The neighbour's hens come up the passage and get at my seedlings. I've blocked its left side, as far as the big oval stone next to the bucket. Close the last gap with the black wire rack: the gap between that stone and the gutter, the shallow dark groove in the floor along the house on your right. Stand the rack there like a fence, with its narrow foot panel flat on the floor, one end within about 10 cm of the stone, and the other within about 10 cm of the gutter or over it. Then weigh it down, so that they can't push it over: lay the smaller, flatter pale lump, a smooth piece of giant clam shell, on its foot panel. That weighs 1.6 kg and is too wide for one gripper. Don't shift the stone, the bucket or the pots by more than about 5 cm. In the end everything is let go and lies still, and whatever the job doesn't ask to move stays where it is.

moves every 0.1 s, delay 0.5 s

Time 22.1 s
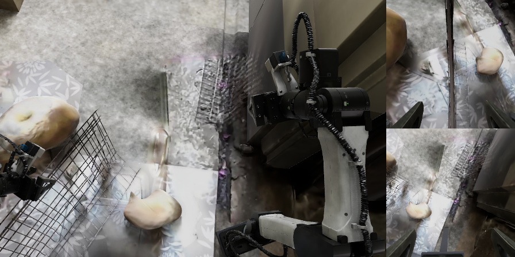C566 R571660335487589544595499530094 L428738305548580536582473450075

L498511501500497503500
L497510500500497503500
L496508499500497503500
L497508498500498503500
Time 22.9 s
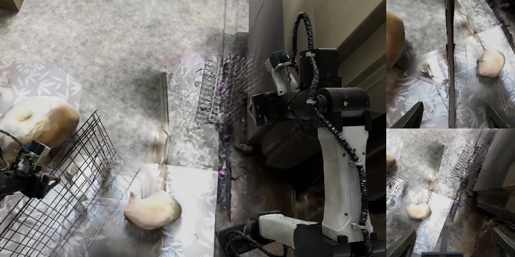C566 R571660335487589544595499530094 L430741307548579537582473450075

L497501501
hold
hold
hold
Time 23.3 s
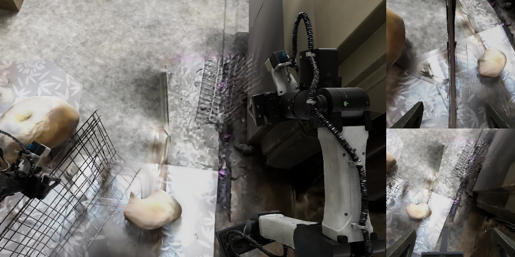C566 R571660335487589544595499530094 L430743306547580537583474451075

hold
L501499500500500500460
L501499500500500500460
L500499500500500500460
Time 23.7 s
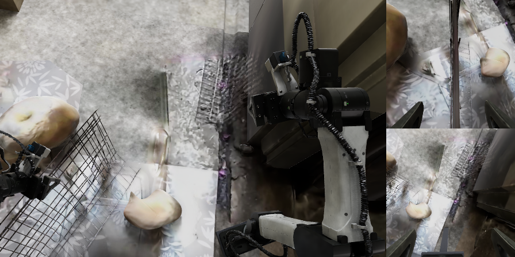C566 R571660335487589544595499530094 L429744306545581537584475452075

L500499500500500500464
L500499500500500500474
L500499500500500500484
L500499500500500500484
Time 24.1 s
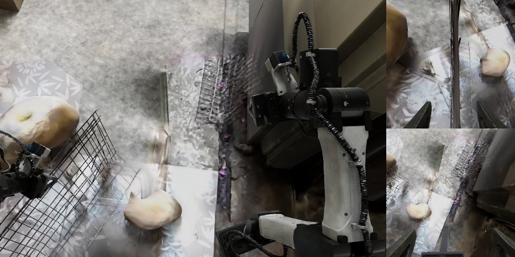C566 R571660335487589544595499530094 L429744306545581537584475452046

L500499500500500500484
hold
hold
hold
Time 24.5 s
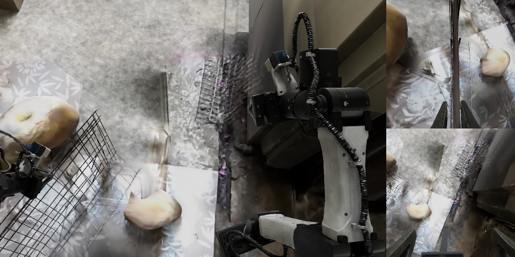C566 R571660335487589544595499530094 L429744306545581537584475452017

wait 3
L500494501501500499490
L500488503502500499490
L500477506504501499490
L500466508505501499490
L500461510506501499490
L501458512507501498490
L503462513508501496490
L505466514507501494490
L507468513507501493490
L507469513507501492490
L507469513507501492490
